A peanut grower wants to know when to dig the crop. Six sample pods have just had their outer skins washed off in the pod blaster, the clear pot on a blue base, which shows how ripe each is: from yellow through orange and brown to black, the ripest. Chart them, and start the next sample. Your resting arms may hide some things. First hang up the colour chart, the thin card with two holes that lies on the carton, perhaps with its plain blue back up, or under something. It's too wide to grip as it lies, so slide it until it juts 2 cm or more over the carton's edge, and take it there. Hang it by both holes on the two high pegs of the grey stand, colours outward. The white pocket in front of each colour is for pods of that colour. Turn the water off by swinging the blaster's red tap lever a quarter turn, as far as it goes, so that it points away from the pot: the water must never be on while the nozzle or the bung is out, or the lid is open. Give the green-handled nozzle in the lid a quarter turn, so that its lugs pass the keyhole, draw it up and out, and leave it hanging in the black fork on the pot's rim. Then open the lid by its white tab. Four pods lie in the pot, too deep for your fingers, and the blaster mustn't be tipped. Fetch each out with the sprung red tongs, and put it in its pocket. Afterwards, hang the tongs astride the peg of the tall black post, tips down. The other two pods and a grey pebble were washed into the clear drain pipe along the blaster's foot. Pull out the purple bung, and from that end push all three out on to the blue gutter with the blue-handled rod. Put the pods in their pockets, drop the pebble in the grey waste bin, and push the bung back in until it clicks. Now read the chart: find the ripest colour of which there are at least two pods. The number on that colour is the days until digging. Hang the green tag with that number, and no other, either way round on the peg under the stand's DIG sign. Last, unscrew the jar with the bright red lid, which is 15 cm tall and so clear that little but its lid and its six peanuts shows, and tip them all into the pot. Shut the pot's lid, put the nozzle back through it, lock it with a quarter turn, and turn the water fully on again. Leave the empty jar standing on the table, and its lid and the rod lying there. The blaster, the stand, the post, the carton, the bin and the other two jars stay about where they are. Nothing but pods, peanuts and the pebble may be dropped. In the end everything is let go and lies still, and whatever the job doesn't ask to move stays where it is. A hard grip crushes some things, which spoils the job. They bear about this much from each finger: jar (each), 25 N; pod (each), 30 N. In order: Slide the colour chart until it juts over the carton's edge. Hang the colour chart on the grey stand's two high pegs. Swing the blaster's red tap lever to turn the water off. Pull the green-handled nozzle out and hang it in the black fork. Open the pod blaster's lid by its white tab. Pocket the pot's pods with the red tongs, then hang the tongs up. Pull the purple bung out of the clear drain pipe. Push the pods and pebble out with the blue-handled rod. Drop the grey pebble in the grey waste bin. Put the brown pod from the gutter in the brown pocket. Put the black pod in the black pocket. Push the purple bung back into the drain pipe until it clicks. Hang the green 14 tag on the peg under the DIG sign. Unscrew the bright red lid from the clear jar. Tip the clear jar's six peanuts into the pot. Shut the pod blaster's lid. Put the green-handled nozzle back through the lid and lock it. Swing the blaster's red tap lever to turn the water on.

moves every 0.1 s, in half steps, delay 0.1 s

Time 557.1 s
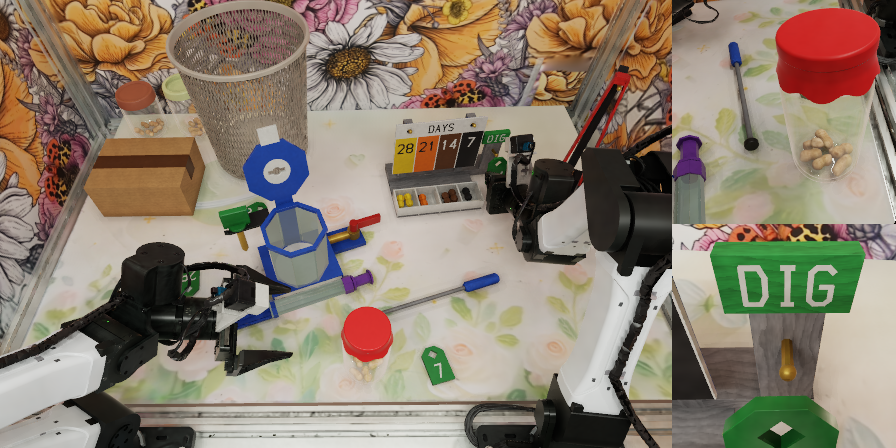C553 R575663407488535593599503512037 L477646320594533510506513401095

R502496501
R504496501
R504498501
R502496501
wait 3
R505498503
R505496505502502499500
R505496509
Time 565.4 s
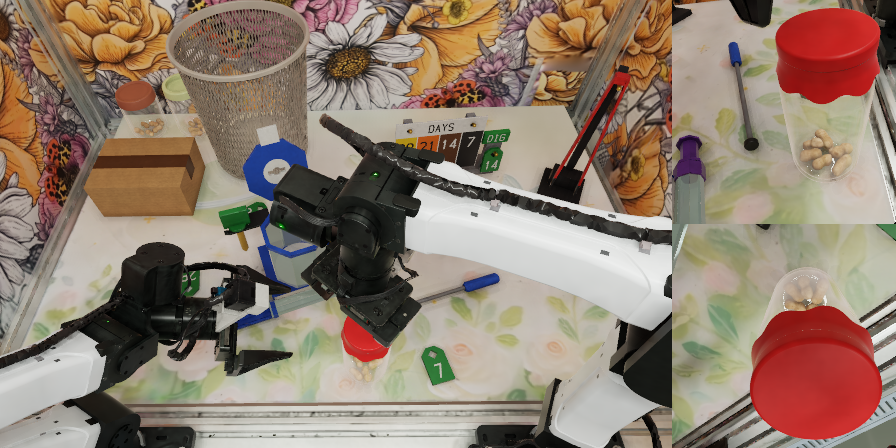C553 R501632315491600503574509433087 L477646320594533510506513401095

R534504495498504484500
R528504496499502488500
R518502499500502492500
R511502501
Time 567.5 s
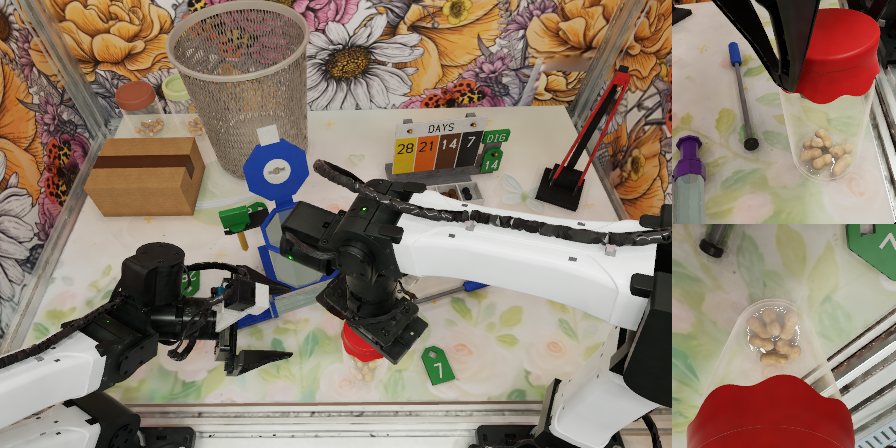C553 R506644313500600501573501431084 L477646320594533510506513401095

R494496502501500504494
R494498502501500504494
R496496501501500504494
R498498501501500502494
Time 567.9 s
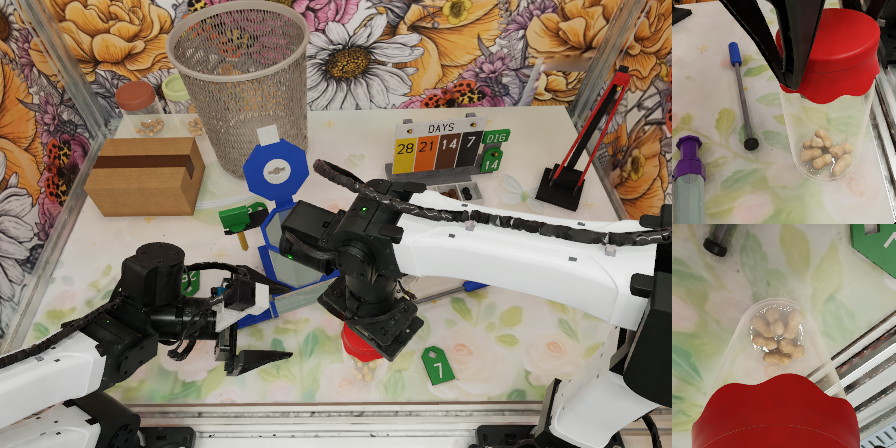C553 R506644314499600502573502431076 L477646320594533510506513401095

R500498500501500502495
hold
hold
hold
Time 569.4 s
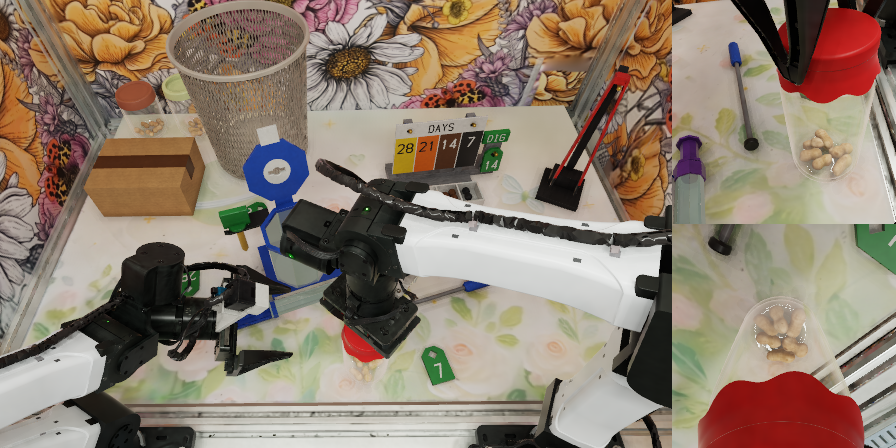C553 R505643314498600502573503431067 L477646320594533510506513401095

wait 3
R503500497498500499500
R509500495497500497500
R501478496496502501500
R493456498498504507500
R476446509500512529500
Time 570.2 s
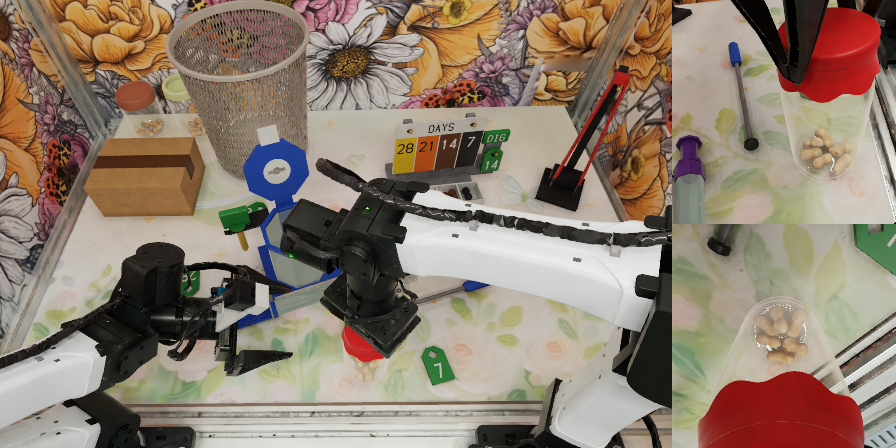C553 R506643314498600502573503431067 L477646320594533510506513401095

R458444522505518553500
R465454524505524563500
R469464523506524565500
R472476518503522555500
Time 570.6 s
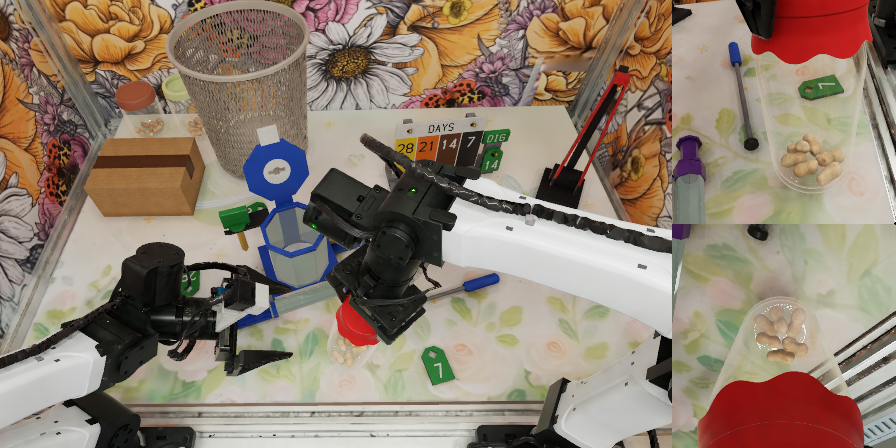C553 R504636317478597506563519425067 L477646320594533510506513401095

R470480519503518549500
R475486515503514539500
R485490513502512531500
R486490508502506522500
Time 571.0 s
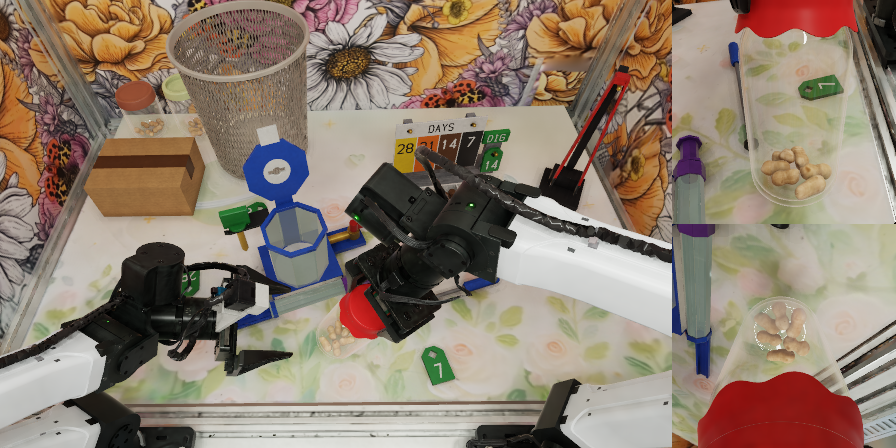C553 R505635318461592511550530419067 L477646320594533510506513401095

R481488507502502516500
R477486507501500512500
R479488506501498510500
R480490504501498510500
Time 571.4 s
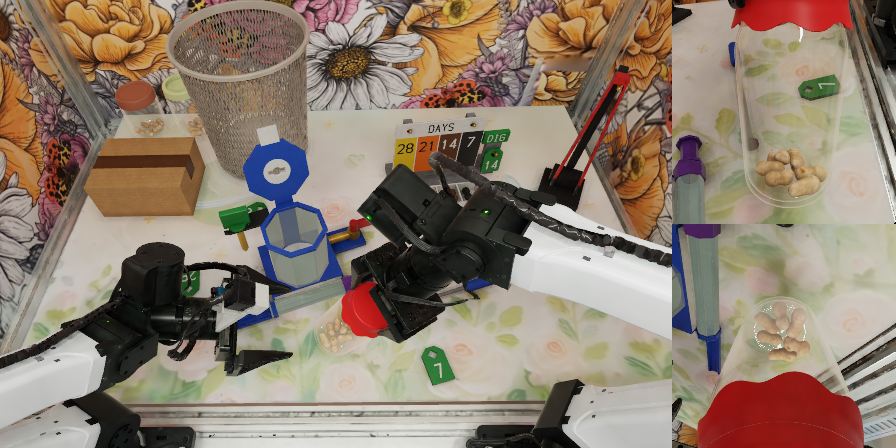C553 R506635319458590512546533418067 L477646320594533510506513401095

R480490504501498510500
R483490505502498508500
R488494503
R492496502
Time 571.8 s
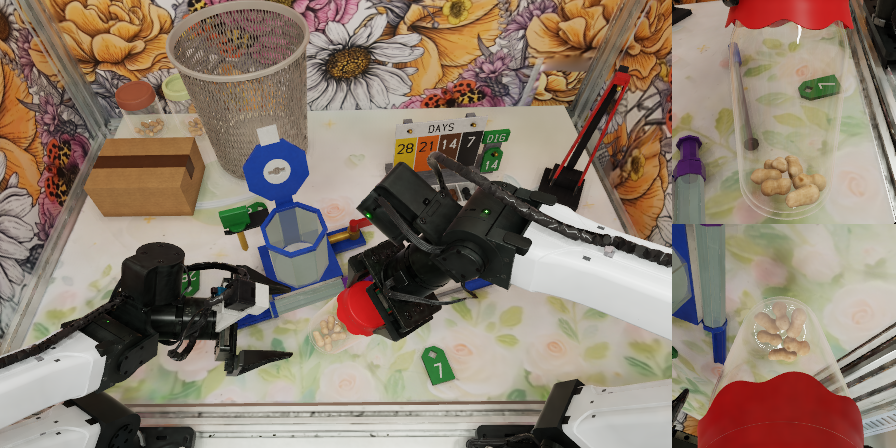C553 R504634319455588512546534418067 L477646320594533510506513401095

R496498501
hold
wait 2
L523492514507494496500
L548484530514488490500
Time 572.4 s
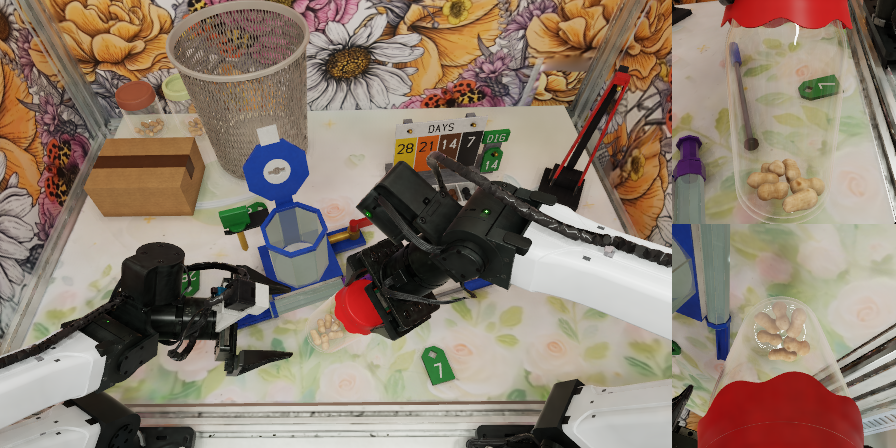C553 R503634319454588512545535418067 L477646320594533510506513401095

L566494527512488490500
L570506526509488493500
L558510523505488495500
L552502523507490494500
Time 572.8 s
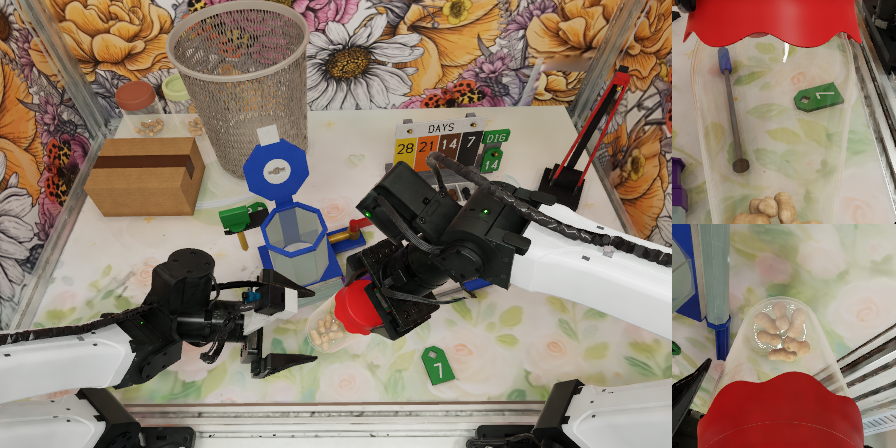C553 R503634319454588512545535418067 L486650320594534508504513401095

L546498524507490494500
L546496522505492495500
L533492520505494495500
L519490515503494497500
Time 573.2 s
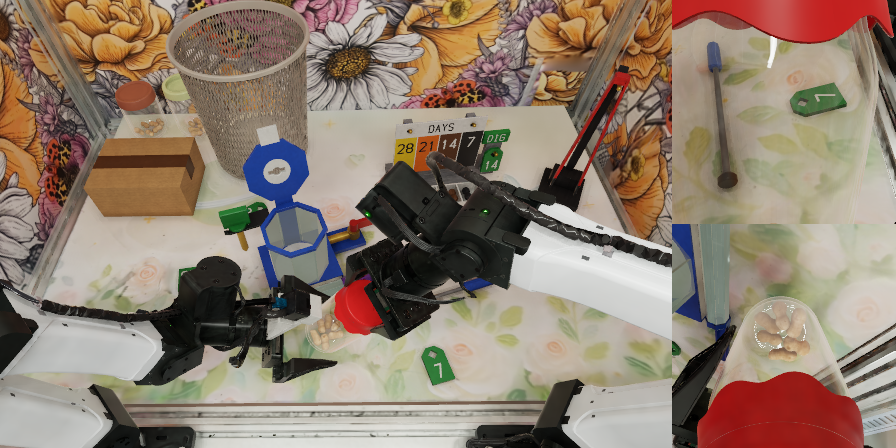C553 R503634319454588512545535418067 L493654320593535508504512401095

L508488514505494496500
L508488512503496497500
L508488512503496497495
L508488512503496497495
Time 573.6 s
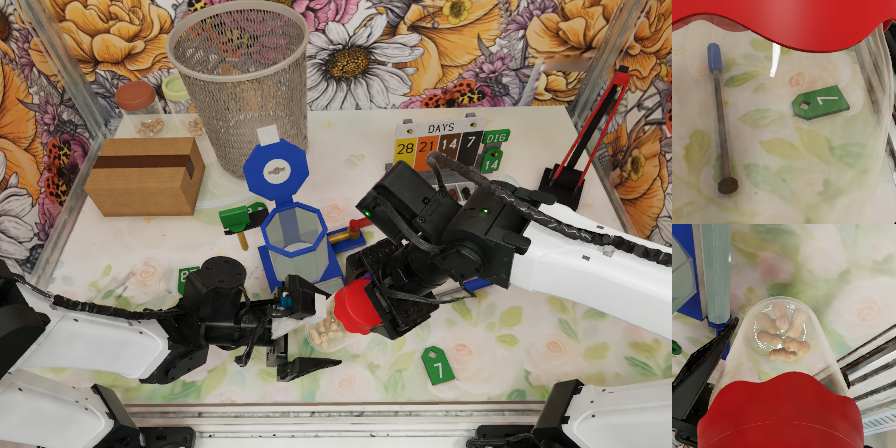C553 R503634319454588512545535418067 L494654320593535508504512401094

L505488511503496497494
L505490511503496497494
L505490511503496497494
L505492509503496497494
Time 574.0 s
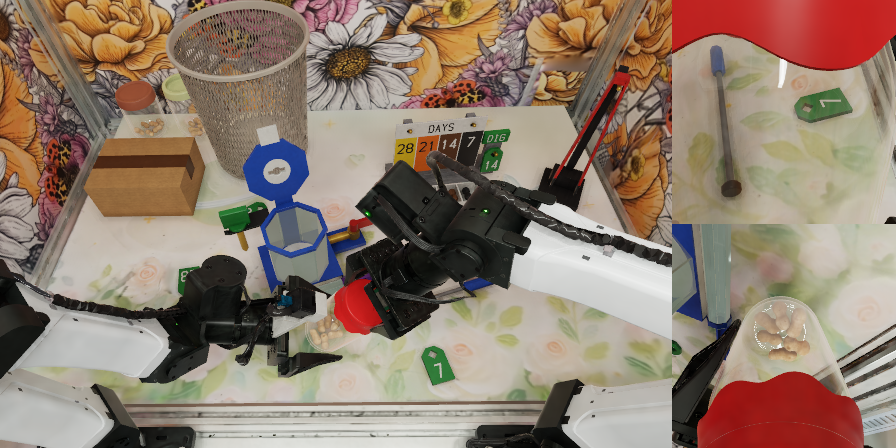C553 R503634319454588512545535418067 L494653321593535509505513401086

L504496505502498499494
L501500502500498500494
L500502500500500500495
hold
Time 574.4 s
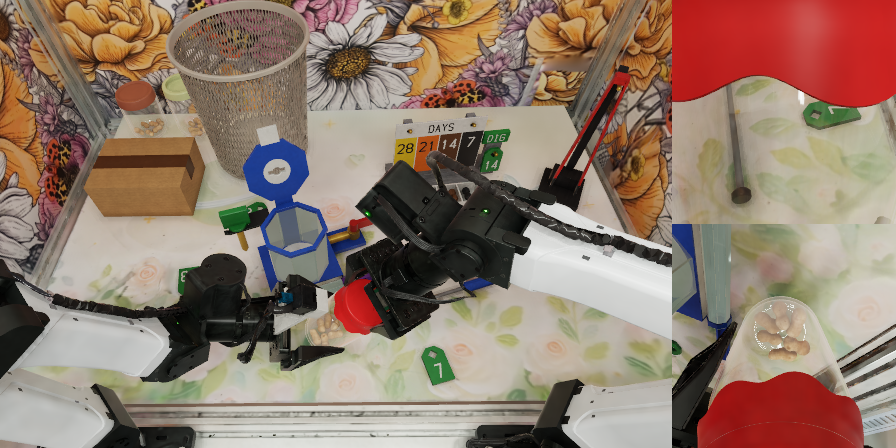C553 R503634319454588512545535418067 L495652322594533511506514401078

hold
hold
hold
L499502496498500501495
L499502496498500501495
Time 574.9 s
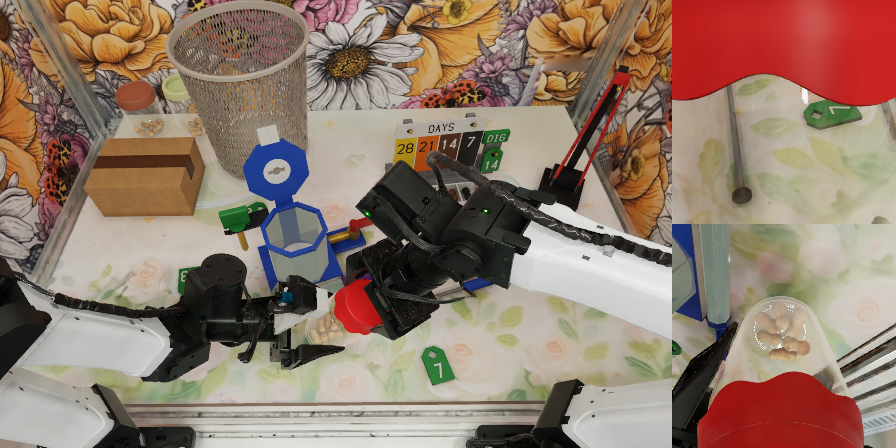C553 R503634319454588512545535418067 L495652322594533511507514401075

hold
hold
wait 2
L498502499500500500495
L498502499500500500495
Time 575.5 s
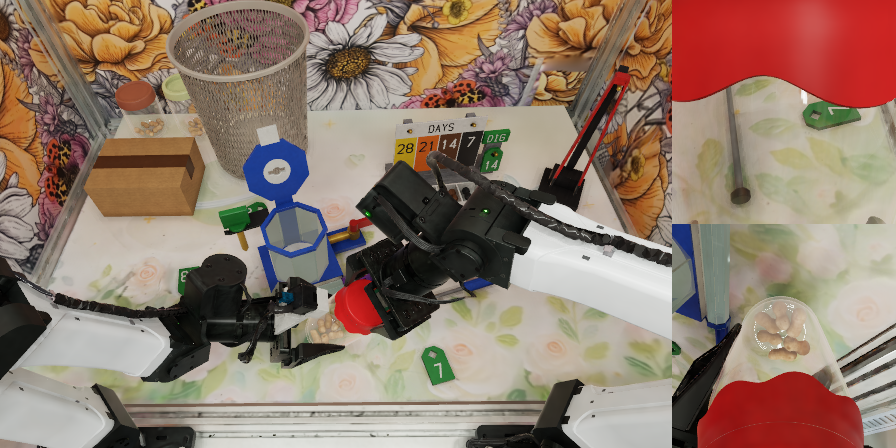C553 R503634319454588512545535418067 L495652322594533511507514401072

L498502499501500502495
L498502499501500502507
hold
hold
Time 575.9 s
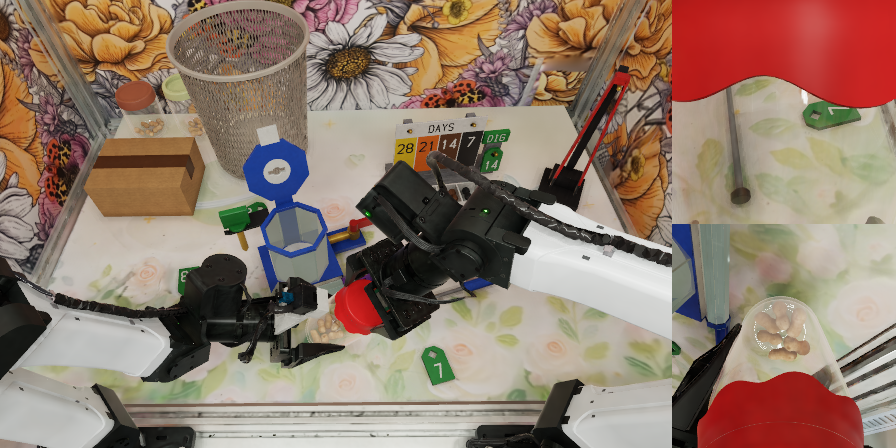C553 R503634319454588512545535418067 L495652322594533511507514401071

hold
hold
hold
hold
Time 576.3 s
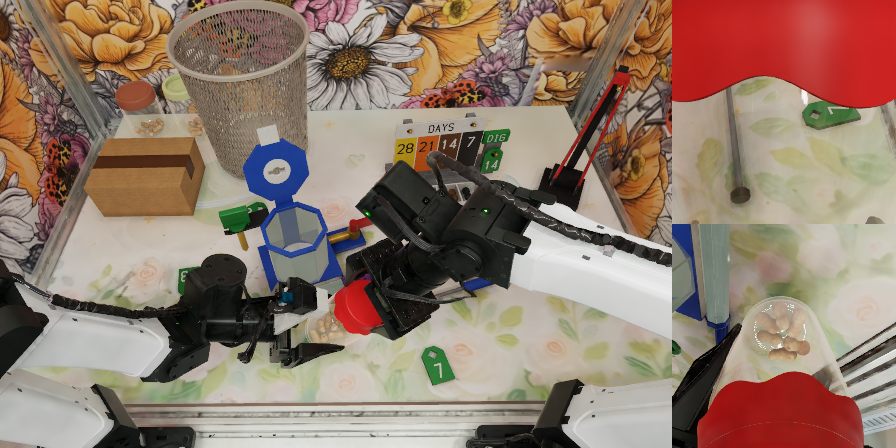C553 R503634319454588512545535418067 L495652322594533511507514401071

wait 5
R500500500512478497500
R500500500524454495500
R500500500537428492500
R500500500547410489500
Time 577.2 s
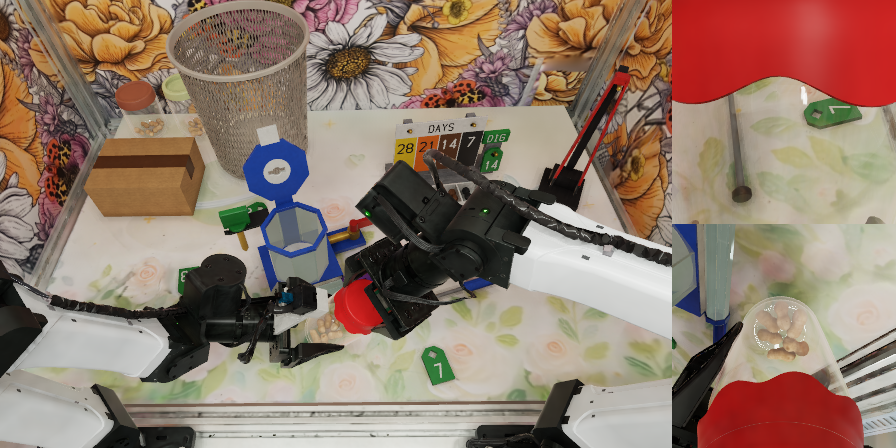C553 R503634319454588512553538424067 L495652322593534512507514401071

R499500498556392486500
R499500498565378486500
R500498500570368484500
R502498499572362484500
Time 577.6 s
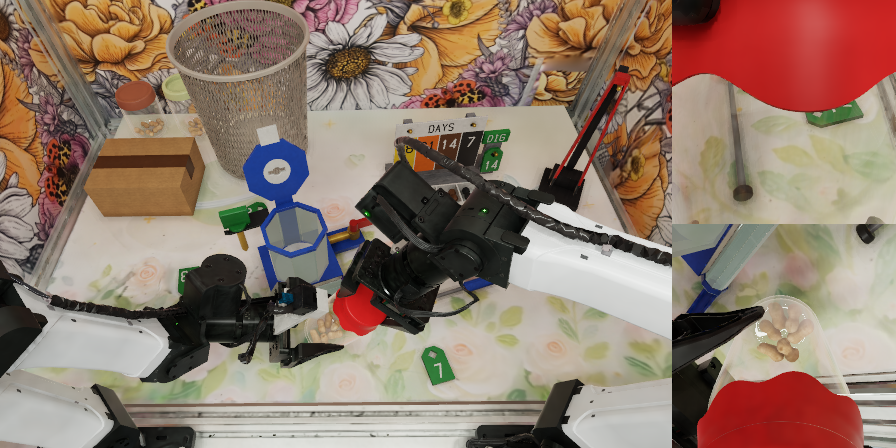C553 R503634320453588511579547460067 L495652322593534512507515401071

R500498500574360483500
R500498500574358483500
R502496499574358483500
R502494501575360485500 L502496499
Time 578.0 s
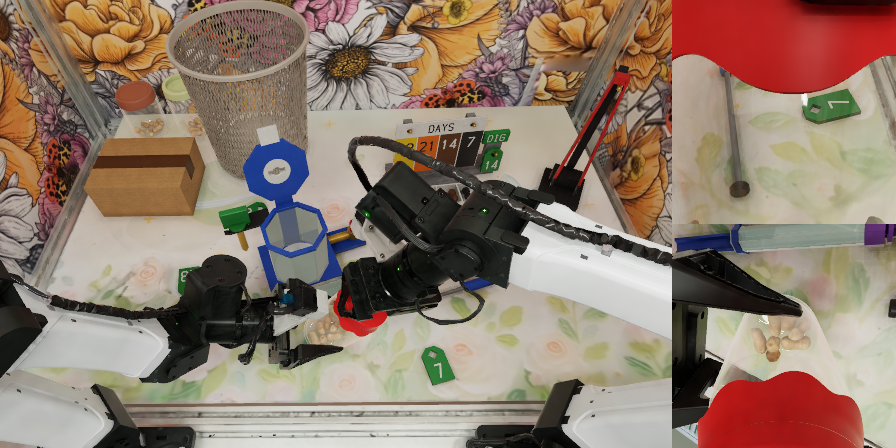C553 R504634320454588509583540539067 L494653322593535511507514401071

R501492502571364486500 L504492501
R502490501569368487500 L504492501
R502488501565380488500 L505492503
R501490502559388489500 L505492503
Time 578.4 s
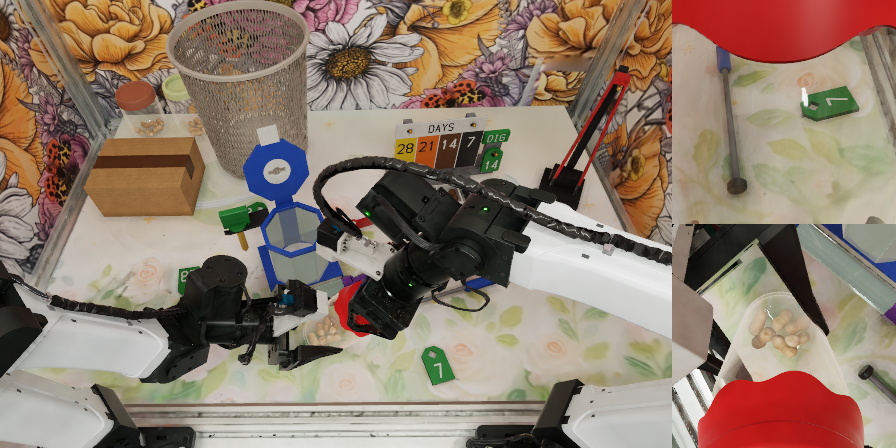C553 R504634320455589507542514590067 L494654322593536511507513401071

R501490502554400491500 L505492503
R501490502550410492500 L503492503
R502490501542422492500 L502494501
R502490501538430494500 L502494501
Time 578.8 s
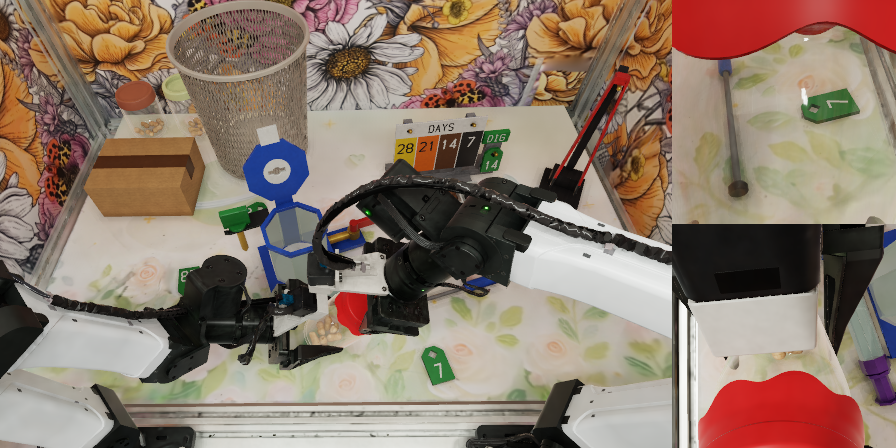C553 R503633321456589507497490599067 L494653322593535511507514401071

R506492498529442494500 L502496501
R509496495523452493500
R520482490513470494500
R532466487503484495500
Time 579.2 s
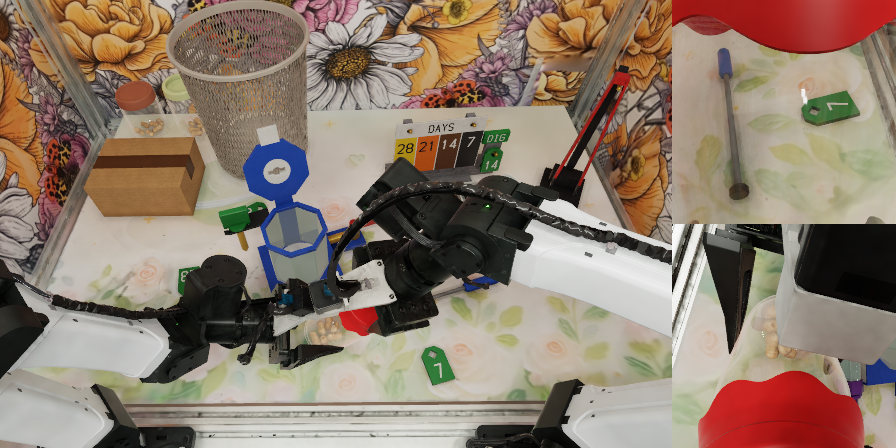C553 R503632320457590507470478593067 L494653322593534511506514401071

R531450491502494499500
R528442496503500503500
R520460496
R515480494
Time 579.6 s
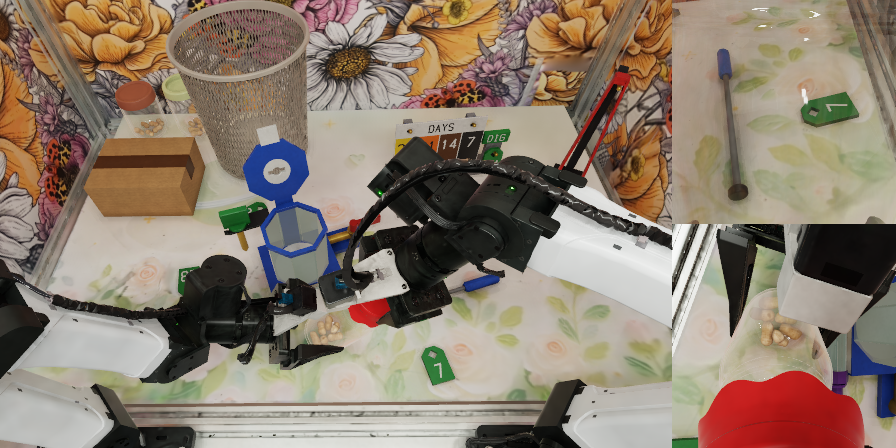C553 R506625321456589508468475591067 L495653322593534511507513401071

R514498490
R512502490
R510502491
R509500493
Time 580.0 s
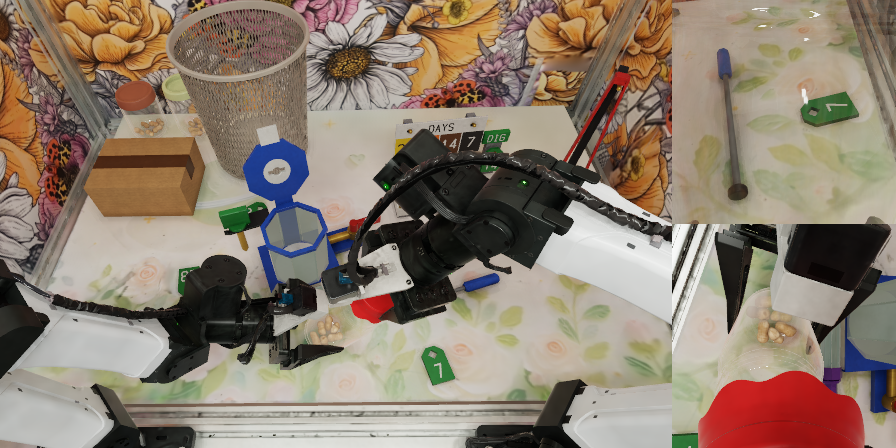C553 R507624321456589509468475591067 L495653322593534511506513401071

R507500494
R505500495
R503502495
R501504496
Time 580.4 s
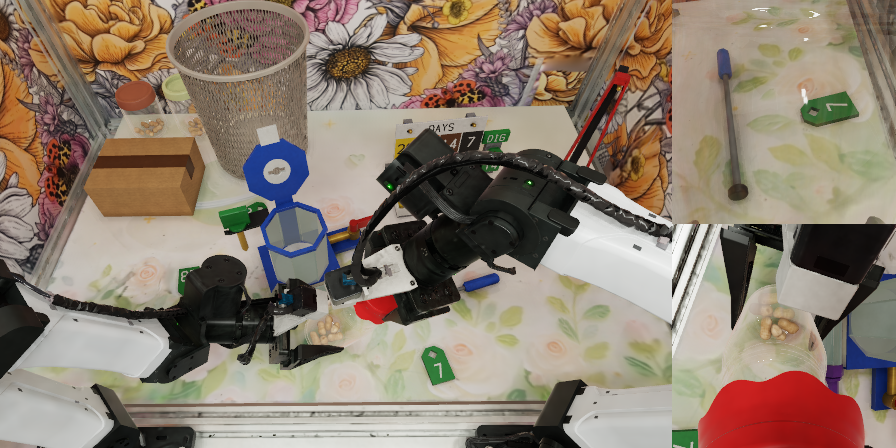C553 R507623320456589509467475591067 L495653322593534511506514401071

R499504498
R499504498
R499504498
R499504498
R499504498
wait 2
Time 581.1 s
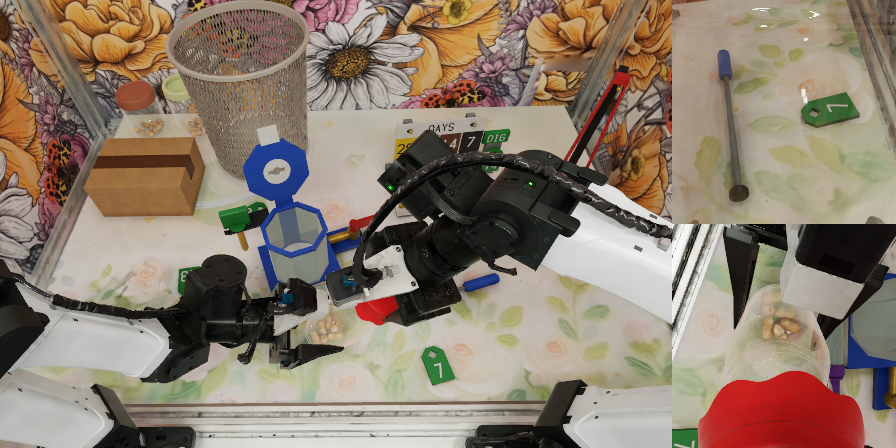C553 R508623320456589508467475591067 L495653322593534511506514401071

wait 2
R538502494495502489500
R578504488490504478500
R607502503489512470500
R618498519491514469500
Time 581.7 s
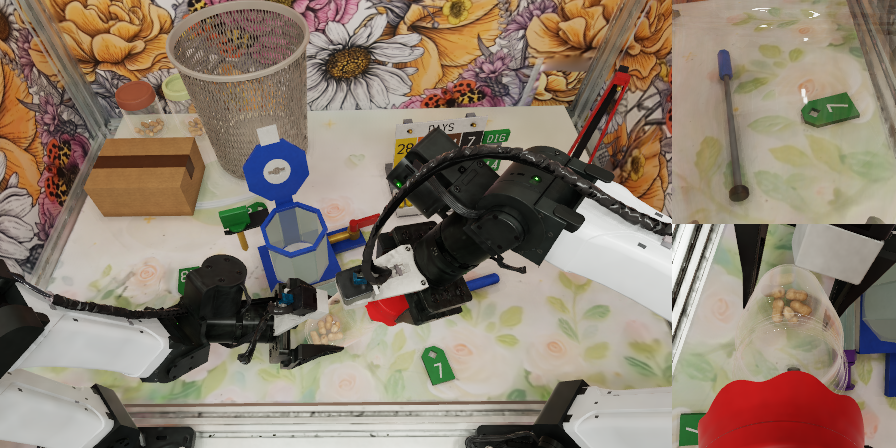C553 R514625320461592506469480593067 L495653322593534511506514401071

R600514553496518472500
R583536580500520471500
R563564597498518471500 L500500506498496499500
R550580604498518469500 L497498513496490499500
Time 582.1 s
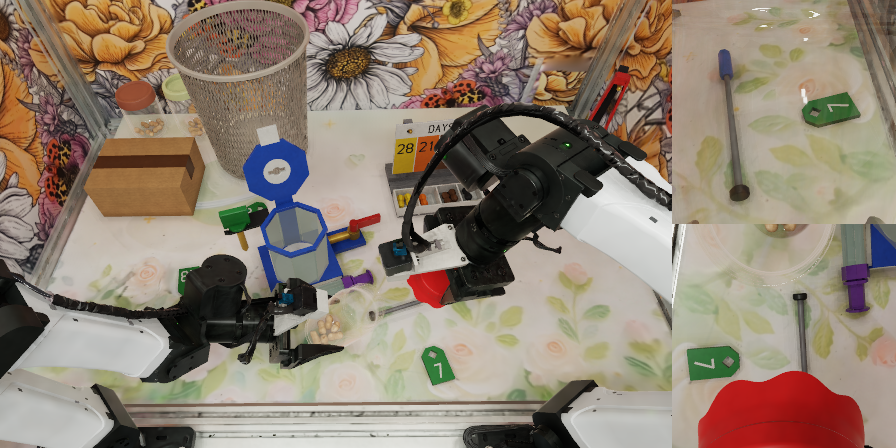C553 R529628329473596507480487597067 L495653322593534511507514401071

R539590608499518473500 L497492526484470496500
R528592606499516475500 L495486535474450491500
R517594605500514477500 L492480538465434487500
R510598603500514477500 L486476539462424484500
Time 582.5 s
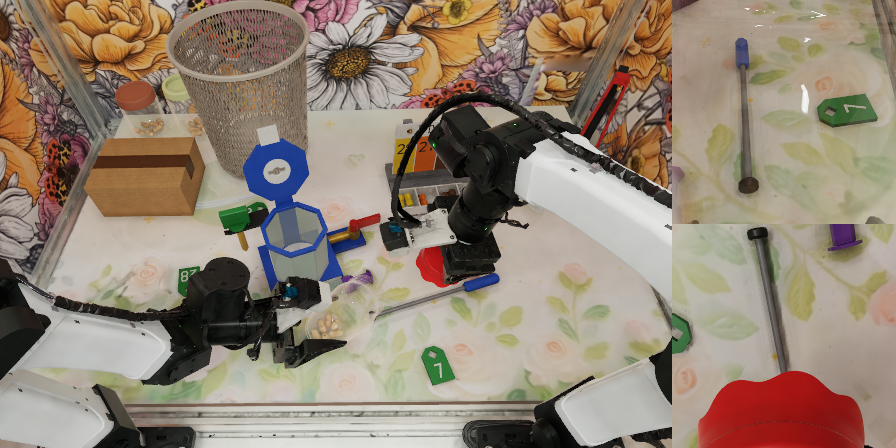C553 R534642344485599503489495599067 L495653324591535520519507402071

R507594598500512479500 L477480538460418484500
R505586598501512481500 L470490535457416487500
R502572595504512484500 L467498532456416490500
R502564587504512486500 L468498534458416491500
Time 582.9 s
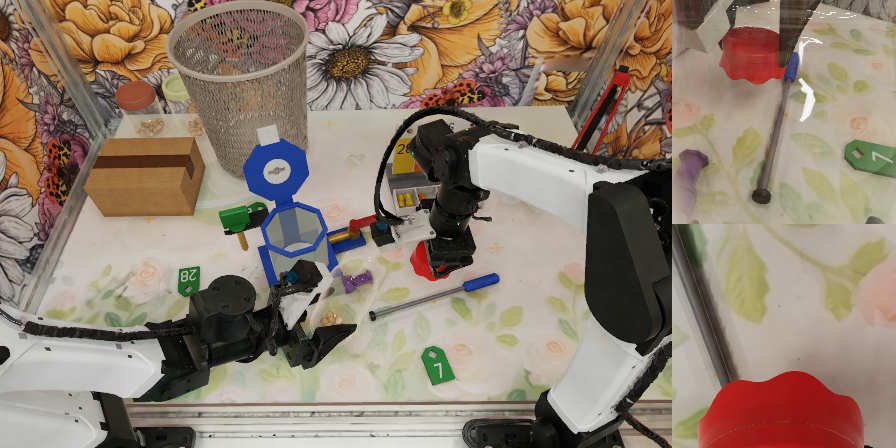C553 R535659356494600498493501600067 L496649326584534543549489413071

R503556562506508490500 L471488537459416489500
R504552543504506493500 L470484535461414488500
R505546524502504493500 L467484532463416488500
R507548510500504492500 L464488527464416489500
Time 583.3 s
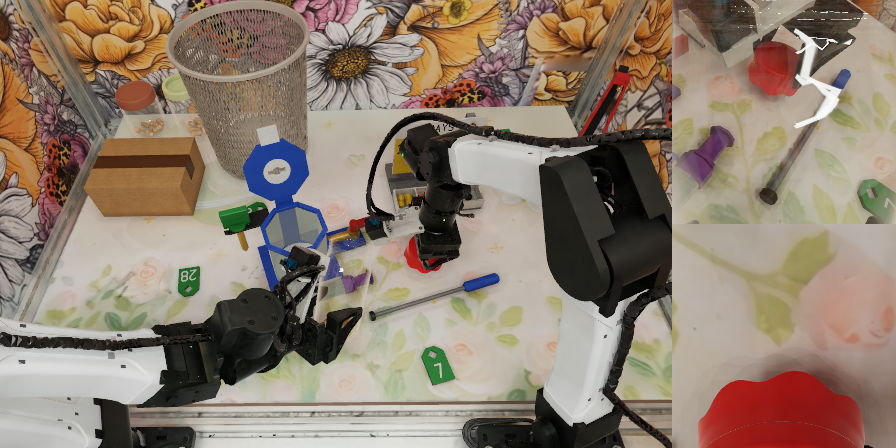C553 R534667365496600500496500600067 L496645329568540562573471438071

R512540499497504490500 L460492526462418492500
R514530492495504489500 L458498522461418494500
R513518494495502491500 L455502519462418496500
R512514497495502491500 L452504516462420498500
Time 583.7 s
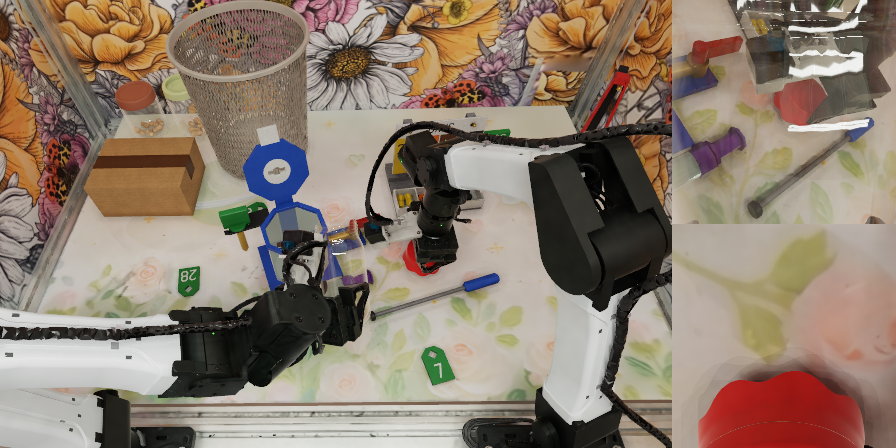C553 R534671365496600500496500600067 L497639331548548573585456473071

R512514497495502491500 L454502513463422500500
R512514497495502491500 L455498511463422500500
R512514497495502491520 L466496505457434495500
R510510497496502493520 L476496503454444492500
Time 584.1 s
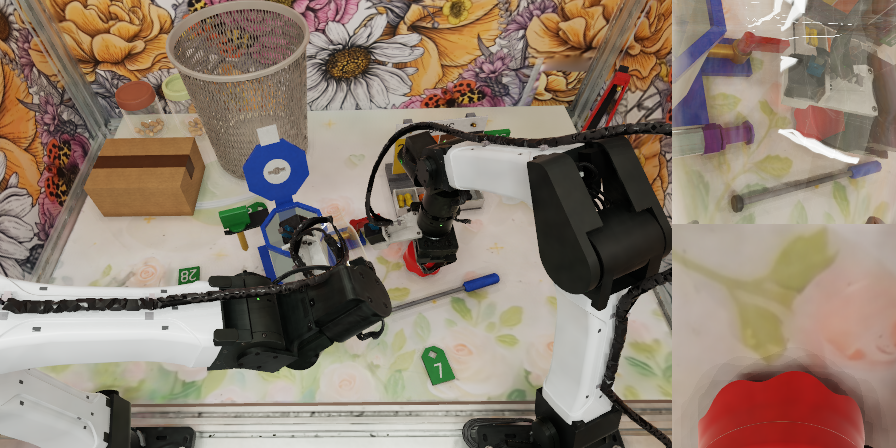C553 R534672365497600499497501600071 L499635333527561575584447512071

R508504498498502494512 L477498500448468486500
R504498499 L484500500443486476500
R503498495498502499500 L473504499440496473500
R504498491496500499500 L473492493441502469500
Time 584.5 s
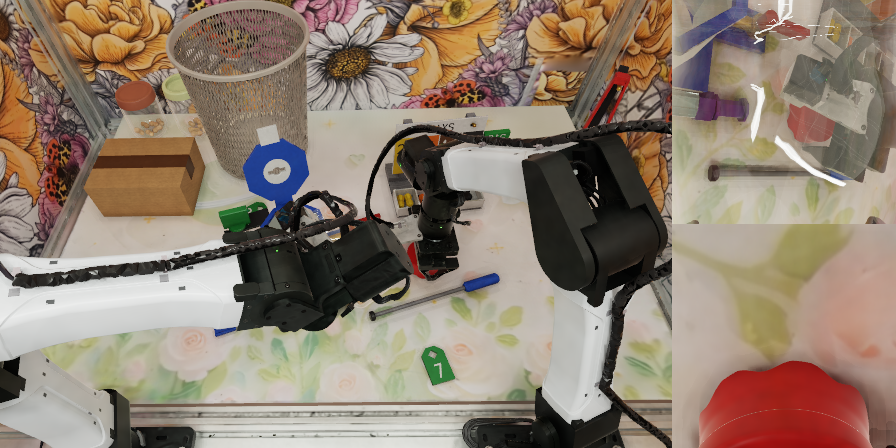C553 R535673365500600498498502600086 L501633335525574563574443537071

R503478489496500499500 L475474493442504464500
R504458486493500498500 L476466490444506462500
R502440491 L479462491443506460500
R499430496500500500500 L478462488441506461500
